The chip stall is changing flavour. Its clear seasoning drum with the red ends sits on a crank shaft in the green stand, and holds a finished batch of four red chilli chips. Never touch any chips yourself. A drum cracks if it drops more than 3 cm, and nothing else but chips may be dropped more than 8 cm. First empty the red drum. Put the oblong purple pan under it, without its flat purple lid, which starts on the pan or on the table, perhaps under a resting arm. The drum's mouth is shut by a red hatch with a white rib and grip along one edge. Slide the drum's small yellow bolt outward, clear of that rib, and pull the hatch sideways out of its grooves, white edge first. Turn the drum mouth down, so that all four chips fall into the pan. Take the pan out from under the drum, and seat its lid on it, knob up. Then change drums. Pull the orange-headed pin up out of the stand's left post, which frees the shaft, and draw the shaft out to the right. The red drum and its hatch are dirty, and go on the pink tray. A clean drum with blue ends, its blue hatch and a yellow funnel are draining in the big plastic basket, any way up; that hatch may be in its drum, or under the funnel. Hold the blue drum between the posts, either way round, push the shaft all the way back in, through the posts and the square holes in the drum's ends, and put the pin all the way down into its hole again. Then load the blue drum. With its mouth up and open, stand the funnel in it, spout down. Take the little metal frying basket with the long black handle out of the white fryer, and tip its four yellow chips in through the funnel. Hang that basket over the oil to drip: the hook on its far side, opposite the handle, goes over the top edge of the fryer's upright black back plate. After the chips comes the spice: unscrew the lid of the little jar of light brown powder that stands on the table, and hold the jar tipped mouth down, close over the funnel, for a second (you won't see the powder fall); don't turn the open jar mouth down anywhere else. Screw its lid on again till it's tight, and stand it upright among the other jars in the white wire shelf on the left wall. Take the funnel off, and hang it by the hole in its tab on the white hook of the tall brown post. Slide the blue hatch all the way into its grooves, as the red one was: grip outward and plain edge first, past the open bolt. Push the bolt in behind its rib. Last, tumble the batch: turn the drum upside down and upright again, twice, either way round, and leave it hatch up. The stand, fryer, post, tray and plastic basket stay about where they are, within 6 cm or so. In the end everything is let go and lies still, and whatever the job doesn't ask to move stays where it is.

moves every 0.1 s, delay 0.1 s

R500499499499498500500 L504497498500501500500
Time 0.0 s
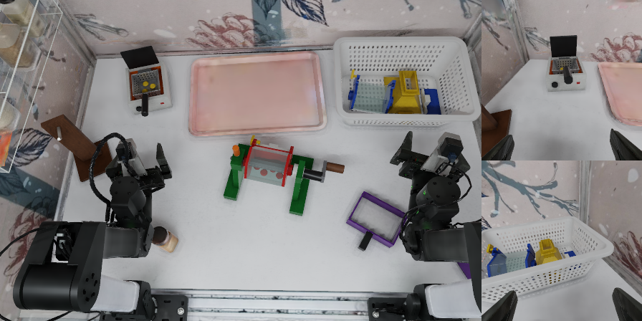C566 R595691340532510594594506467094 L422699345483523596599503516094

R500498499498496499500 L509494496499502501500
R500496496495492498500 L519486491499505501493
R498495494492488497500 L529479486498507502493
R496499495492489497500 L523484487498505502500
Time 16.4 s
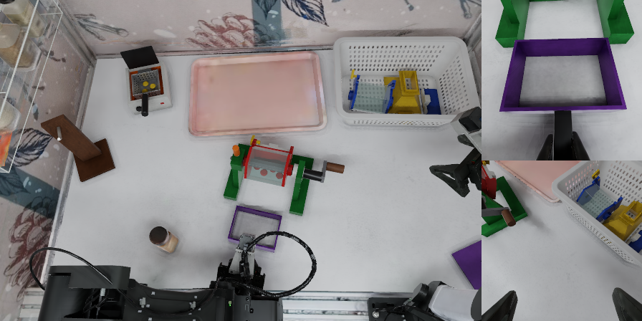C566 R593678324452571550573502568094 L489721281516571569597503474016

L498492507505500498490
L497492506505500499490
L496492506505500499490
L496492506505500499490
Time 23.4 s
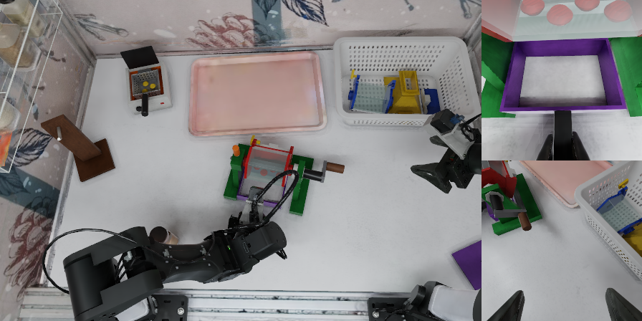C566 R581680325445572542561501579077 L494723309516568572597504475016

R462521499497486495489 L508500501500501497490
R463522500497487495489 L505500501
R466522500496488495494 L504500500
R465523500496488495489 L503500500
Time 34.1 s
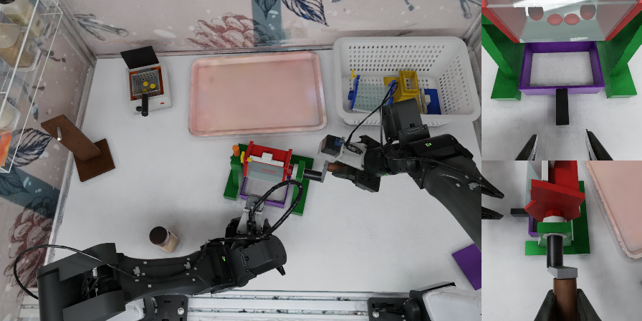C566 R539690322443580521527495596021 L494715302519568571596501473045

R498499494494499502530
R498499494495499502530
R498499494495499502525
R498495497498499503500
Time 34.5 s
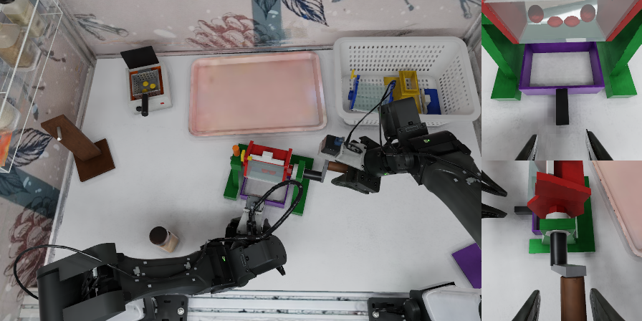C566 R539691320443581516527499596049 L494715302519568571596501473045

R498494498
R497493499
R498493499
R498493499
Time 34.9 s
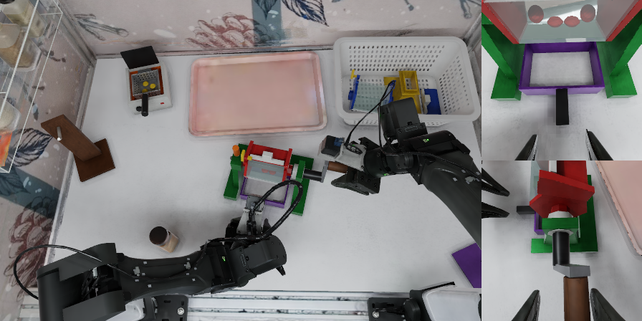C566 R539691320443581515527501596049 L494715302519568571596501473045

R498494500
R498494500
R498493500
R498494500
R498494500
R498494500
R498494500
R498494500
R498494500
R499494500
R499495501
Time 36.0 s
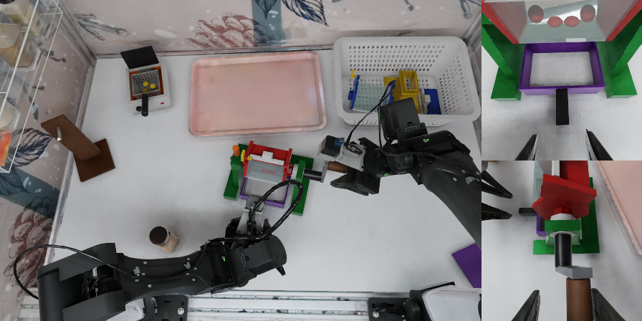C566 R538691319442580514526502596049 L494715302519568571596501473045

R499495502
R500495502
R500496502
R500496502
R500496503
R500496502
R500496502
R500496502
R502493502 L499493500500502501500
R504491502 L499486501499504502500
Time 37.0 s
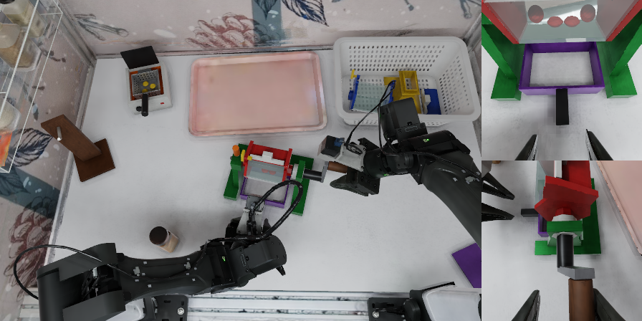C566 R538691319441580513526503597049 L494715302519568571596501473045

R508486501 L497472501498508504500
R512482499 L497459503497511505500
R512481498 L498455504497512506500
R511481496 L498454503497514508500
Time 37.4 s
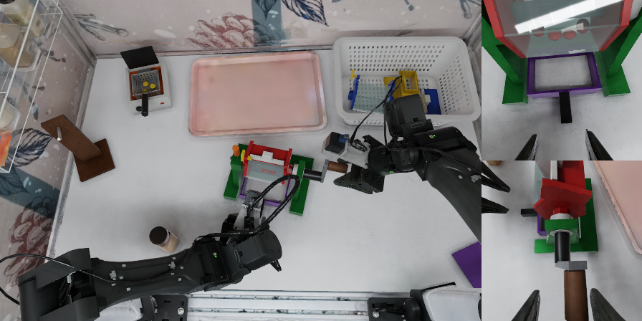C566 R540688320441580514527503596049 L493708303522569569594503467045

R510482495 L495459501496516511500
R510483495 L492458500495518512500
R508487496 L494469499495514509500
R506489496 L494468499495516509500
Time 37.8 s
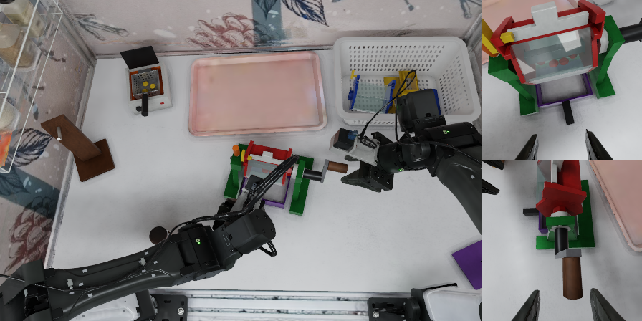C566 R543684319441579514527503596049 L493694305525572564589509455045

R505490496 L494467500494519510500
R504490497 L495467502495517509500
R503491499 L496463504495520508500
R502492499 L496466503494524509500
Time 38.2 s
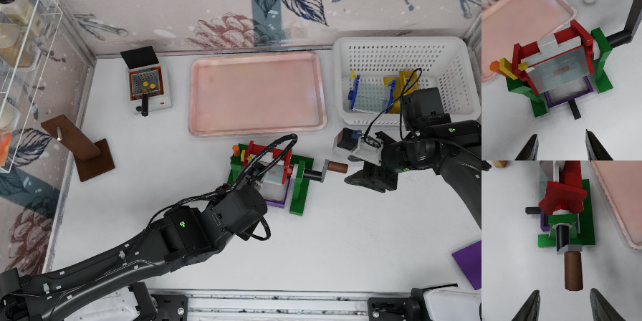C566 R544683318441580513527504596049 L491685307527577558581514443045

R502493500 L495470507492527510500
R502493500 L497476508492529510500
R502493501503500500500 L499486507490531511500
R501493500503500500500 L499490506490532511500
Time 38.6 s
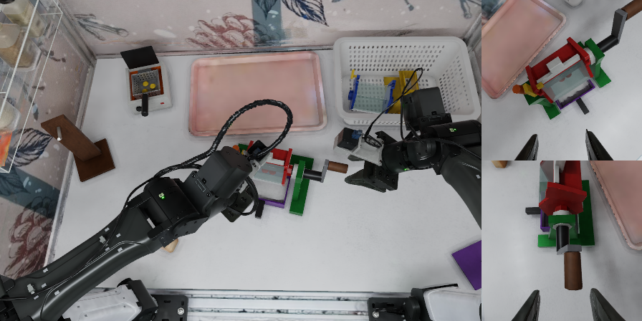C566 R545683318441580513527504596049 L489674312531582548566518427045

R501493501503500500500 L500489506490532509500
R501493501503500500500 L500486506490533508500
R501493501 L500486506490532508500
R501494500 L500487505490532508500
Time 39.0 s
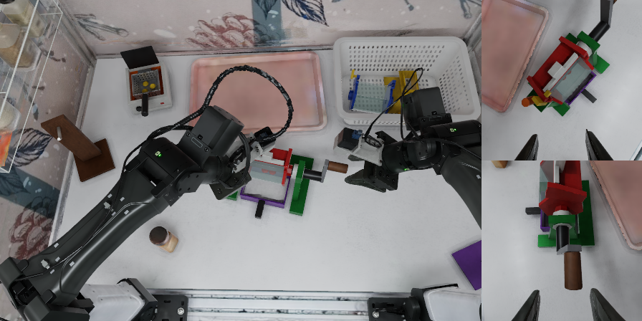C566 R545682318441579513527503596049 L488671319532589532542517411045

R502494500 L498493503490532508500
R502495500 L496497501489531508500
R501496500 L495503500489531509496
R501496501 L495507499489529508500
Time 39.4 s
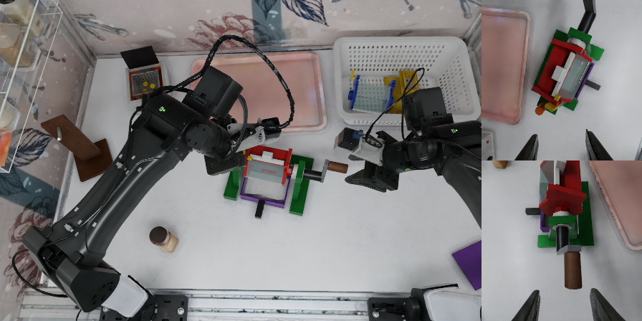C566 R545682318441579514527503596049 L488669324530594517515513402045

R501496501 L496507495491522505500
R501496501 L495506493492518504500
R501497500 L497503494493515503500
R501497500 L498502497494514502500
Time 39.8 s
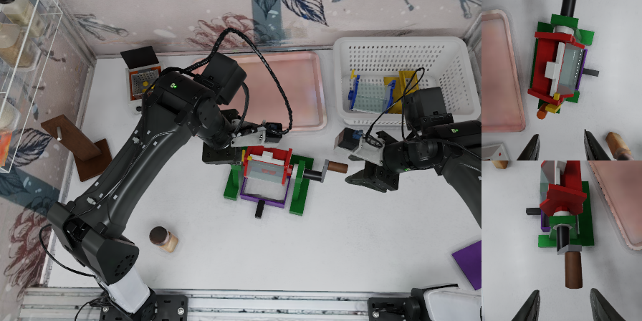C566 R545682318441579514527503596049 L487672326524597506492508401042

R501497500 L499503498494510501500
R502498500 L498505497494509501500
R501498500 L499504498494510501500
R501498500 L500502498495508501500
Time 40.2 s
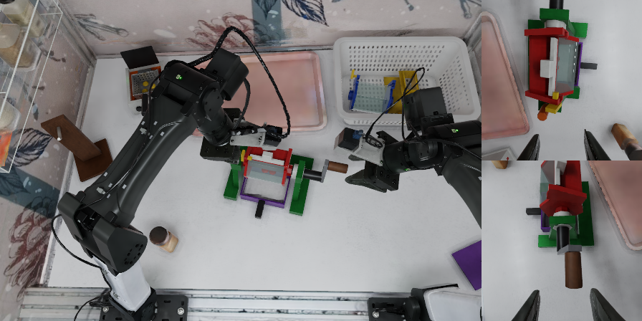C566 R545682318441579514527503596049 L486673327521598501481505402042

R501498500 L500502498495506500500
R501498500 L499501496495505500500
R501498500 L499499496496503500500
R501498500 L499499496496502499500
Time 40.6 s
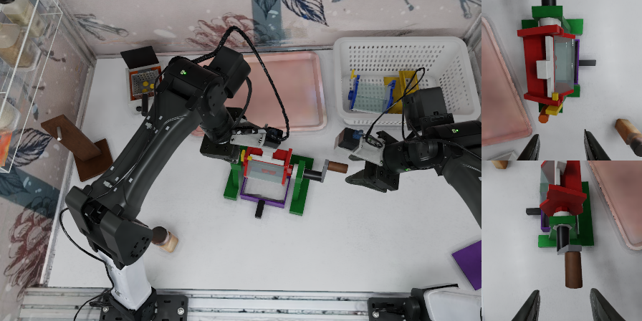C566 R545681318441579514527503596049 L486674328519598499475504403042

L499499496496500499500
L500499496496500499500
L500499496496500499500
L500499496496500499500
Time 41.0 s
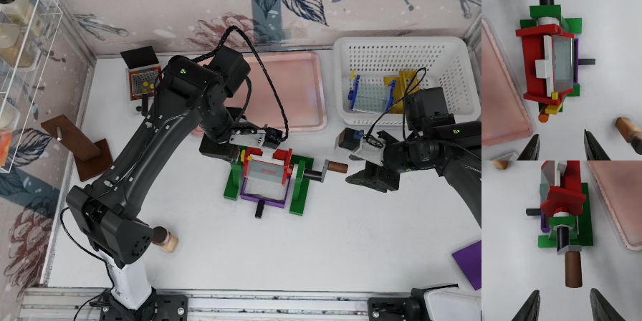C566 R545681318441579515527502596049 L486674328519598498474503404042

L501500496496500499500
L501500497496499499500
L501500497497499499500
L501499497497499499500
L501499497497499498500
L501499497497499498500
L501499497497499499500
R501500503 L501499497497499499500
R502500506 L501499497497499498500
R502501509 L501499497497499498500
R502503510 L501499497497499499500
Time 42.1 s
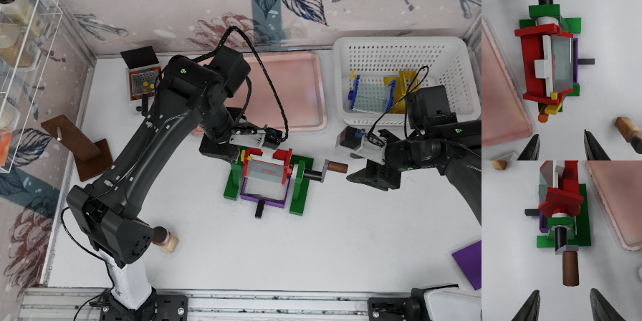C566 R545680319441579516527500596049 L486674328519598498473503404042

R501507507 L501499497497499499500
R501507504 L501499497497499499500
R500506501 L501499497497499499500
R499505501 L501499497497499498500
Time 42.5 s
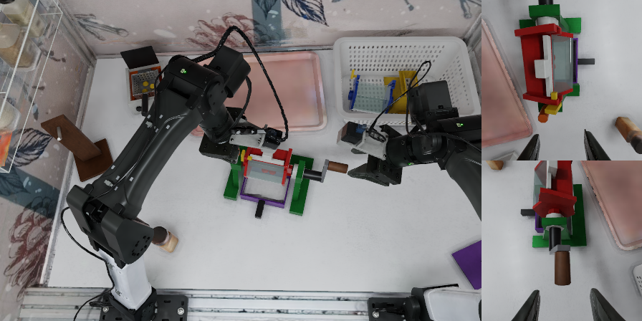C566 R546680321441579517527500596049 L486674328519598498473503404042

R499506501 L501499497497499498500
R499506501 L501500497497500499500
R499506501 L501500497497500499500
R499506501 L501500497
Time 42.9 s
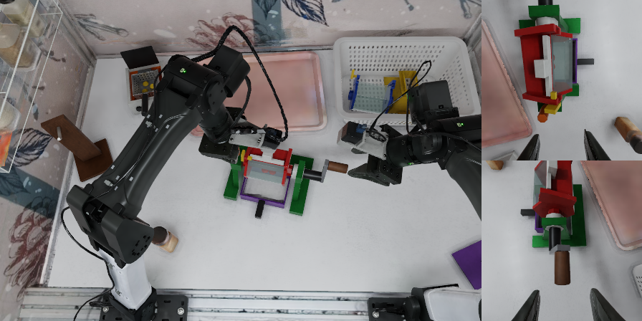C566 R546679321441579517527500596049 L486674328519598497473502404042

R499506501 L501500497
R499505500 L501500498
R499503500 L501500498
L501500498
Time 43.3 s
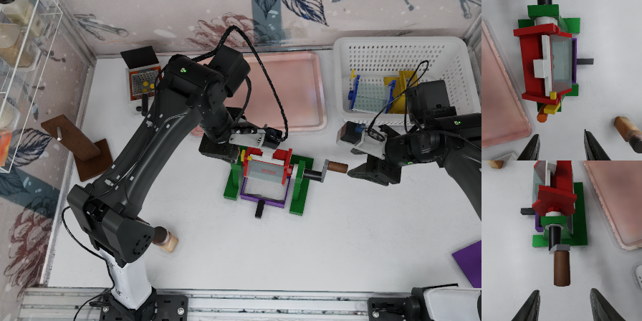C566 R546681321441579515527501596049 L486674327518598497473502404042

L501499498
L501499498
R498503500 L501500498
R497504500 L501500498
R493509501 L501500498
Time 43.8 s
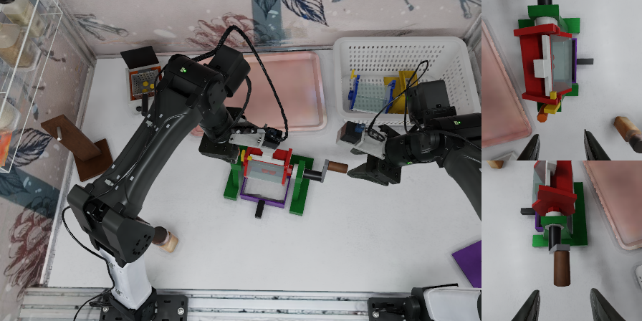C566 R546681321441579515527501596049 L486674327519598497473502404042

R490514502 L501500498
R491514501 L501500498
R491517501 L501500498
R492516502 L501500498
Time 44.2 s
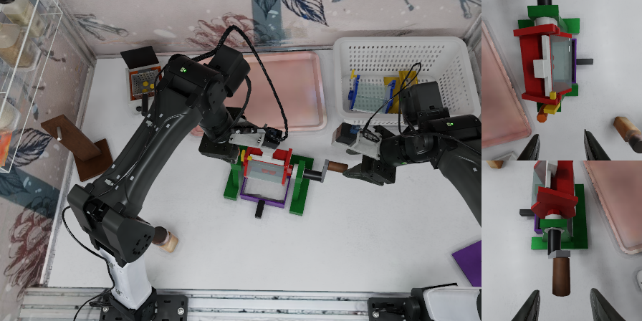C566 R544683322440579515525500597049 L486674327519598496474501404042

R491517501 L501500498
R493515501
R495514501
R495513501
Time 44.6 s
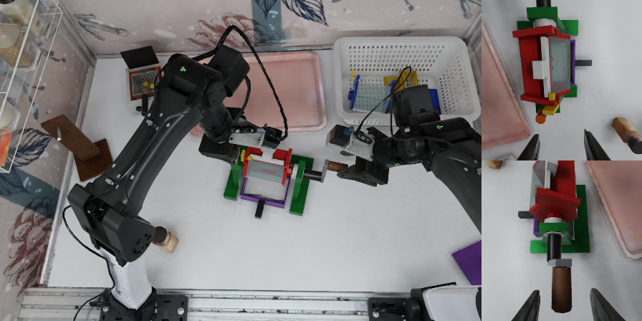C566 R541685323440578515525501597049 L486674327519598495474501404042

R495515500
R496513500
R498512500
R498511500
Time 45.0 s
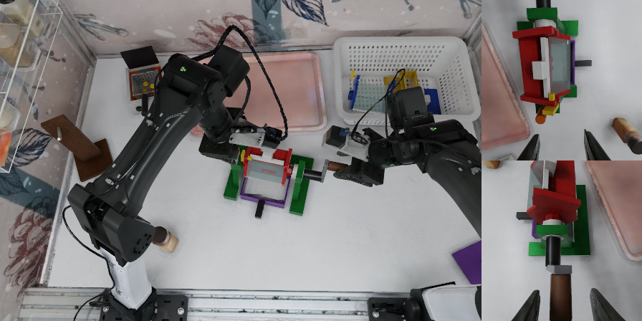C566 R540687323440578515525501597049 L486674327520598495474500404042

R499510499
R499510498
R500509498
R500509497
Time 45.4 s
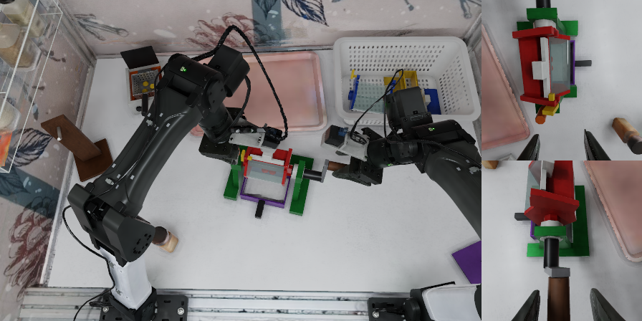C566 R539687324440578516526500597049 L486674327520598495474500404042

R500509497
R500509497
R500509497
R500509497
R500509497
R501507498
R501504500
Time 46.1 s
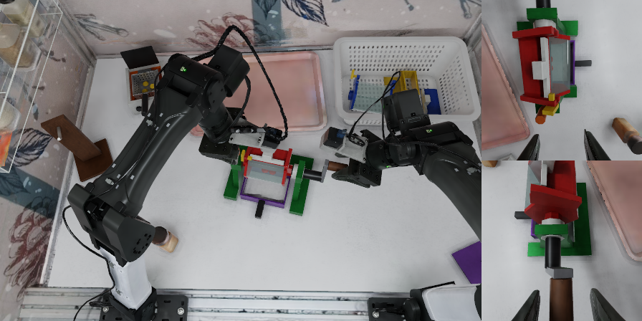C566 R539689323440579515526501597049 L486674327520598495474500404042

hold
hold
hold
hold
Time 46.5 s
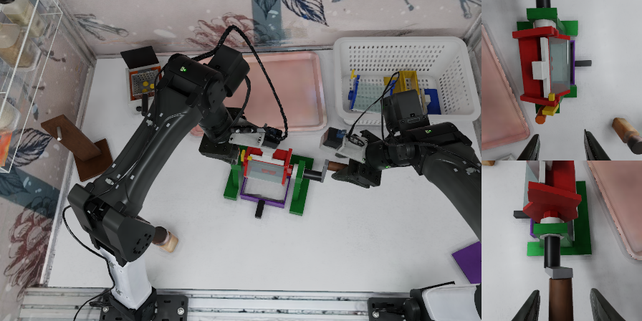C566 R539690323441579515527501596049 L486674327520598495474500404042

R500501499500500500460
R500500499500500500460
R500500500500500500469
R500499500501500500480
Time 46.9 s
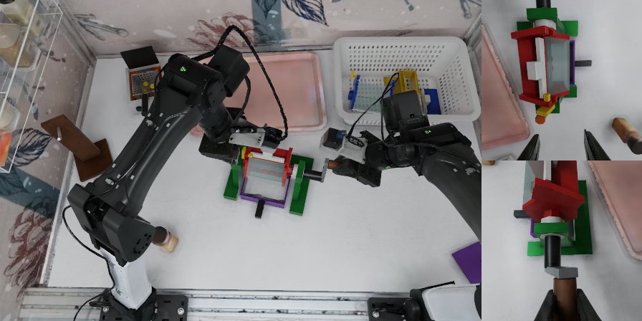C566 R539690323441579515527502596021 L486674327520598495474500404042

R500499500501500500480
R500499500501500500480
R500499498
R499498495
R498497488
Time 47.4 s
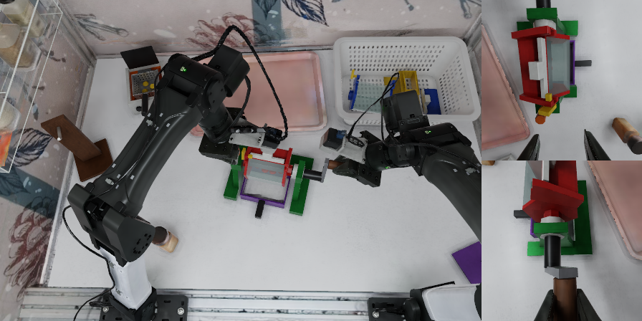C566 R539690323441579515527501596021 L486674327520598495474500404042

R496496482
R495496478
R495498478
R495500478497500501490
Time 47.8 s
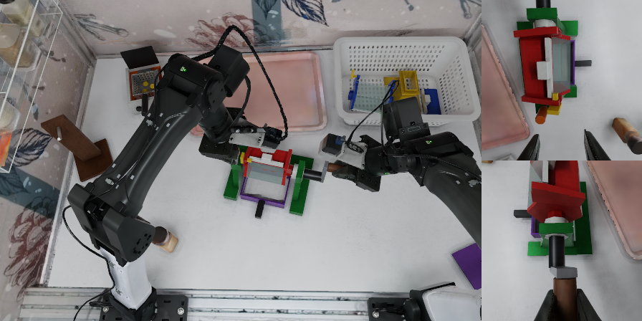C566 R539689321442579519527496596021 L486674327520598495474500404042

R495502478495500501490
R495503480494500501490
R496503482494500501490
R496503483494500501490
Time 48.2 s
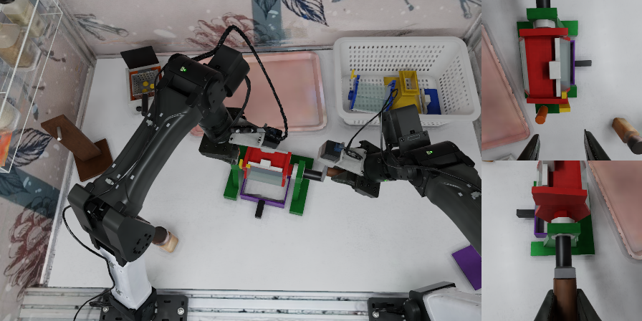C566 R538689318442579521527494596021 L486674327520598495474500404042

R496503485493499501490
R497503486493499502490
R497503486493499502490
R497503486493499501490
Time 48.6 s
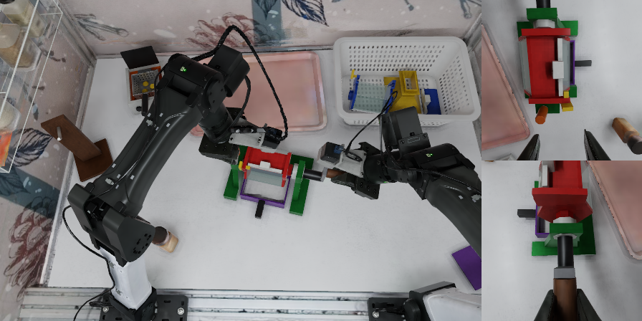C566 R538689318442579521527494596021 L486674327520598495474500404042

R497503486493499501490
R498502491493499502490
R498502494493499501490
R498501495493499501490
R499501498494499501490
R500501500495499501490
R501501502495499501490
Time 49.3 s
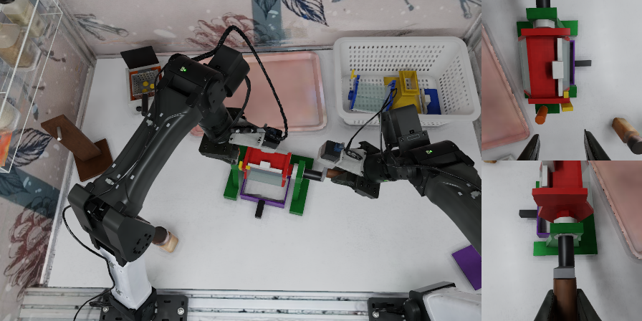C566 R538689318442579519527497596021 L486674327520598495474500404042

R501501505496499501490
R501500503497499500490
R500500502
hold
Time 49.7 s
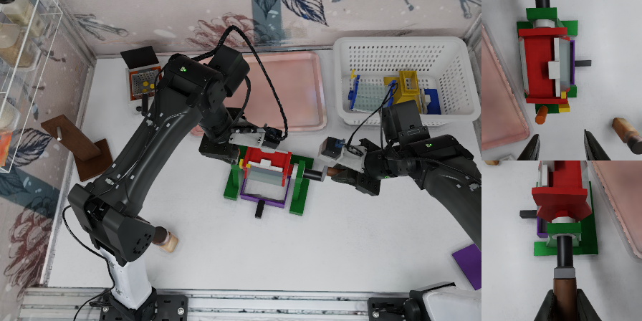C566 R538689319441579517527500596021 L486674327520598495474500404042

hold
hold
hold
hold
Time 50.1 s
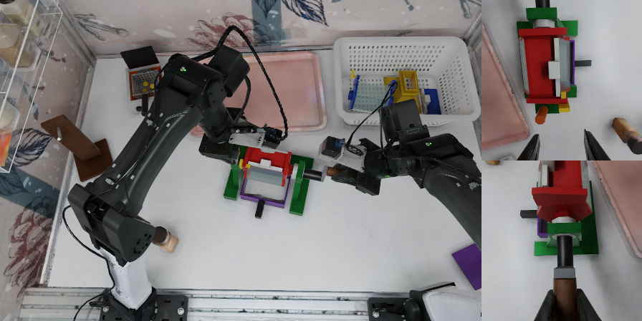C566 R538689319441579516527501596021 L486674327520598495474500404042

hold
hold
hold
hold
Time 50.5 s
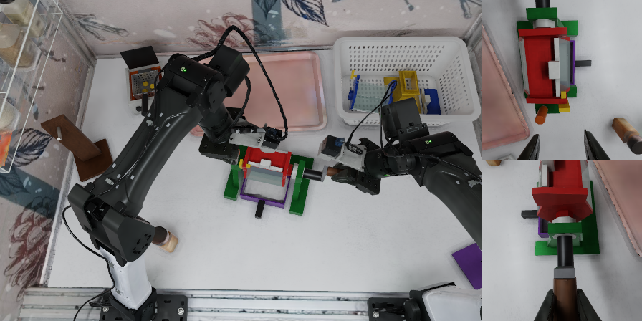C566 R538689319441579515527502596021 L486674327520598495474500404042

L499500499502500499500
L498501498505500498500
L499499500505500497500
L501492504507500496500
L503489507507500496500
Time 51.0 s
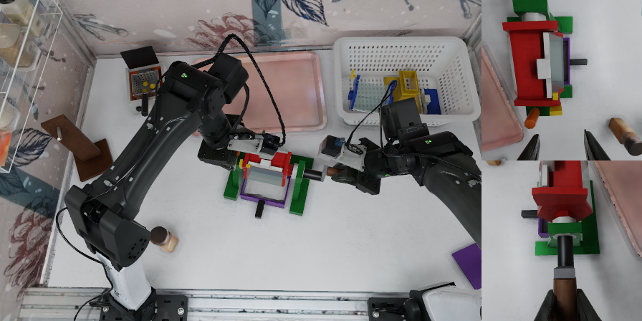C566 R538689319441579515527502596021 L485677325519598494474499404042

L503492505505500497500
L502494504504500498500
L501494503504500498500
L501494503503500498500
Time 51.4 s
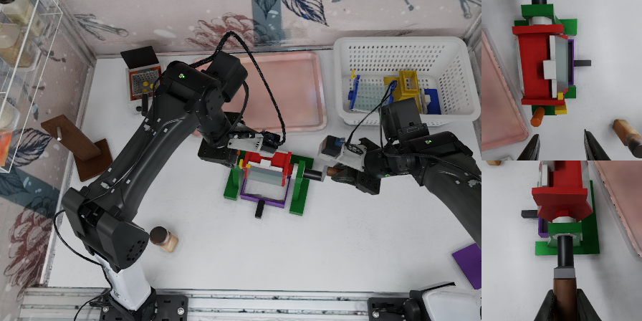C566 R538689319441579515527502596021 L485676326520598496474501404042

L501494503503500498500
L501493503504500498500
L501493503504500498500
L501493503504500498500
L501492503503500498500
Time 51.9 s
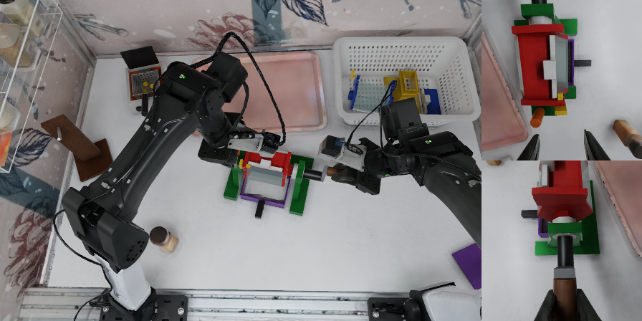C566 R538689319441579515527502596021 L485676326520598496474501404042

L501492503503500498500
L501493502503500499500
L501493502503500499500
L501493502503500499500
L501493502503499499500
L501493502503499499500
L500493503503500499500
L500494503
L500495503
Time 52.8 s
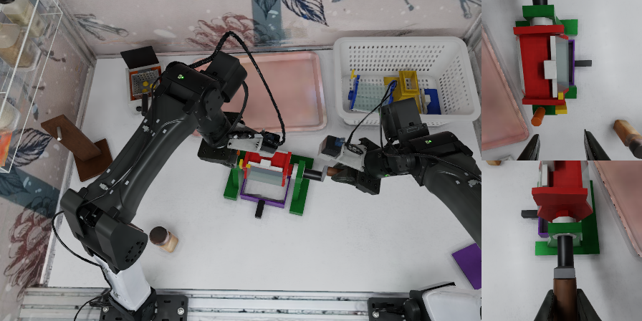C566 R538689319441579515527502596021 L485676326521598497474502404042

L501495503
L501495503
L501495503
L501497503
L502498503
L503503503
L503508502
L503514501
L504516502
